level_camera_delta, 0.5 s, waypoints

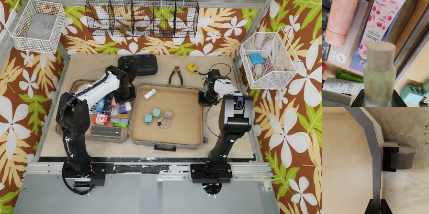R 252 906 504, -15 99 7, 98 15 -8, 9. L -165 852 487, -1 100 6, 94 -1 33, 31. Camera 958, 2 88 47, 100 -2 0

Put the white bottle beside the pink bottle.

R500500500500500500496 L394510506492526500469
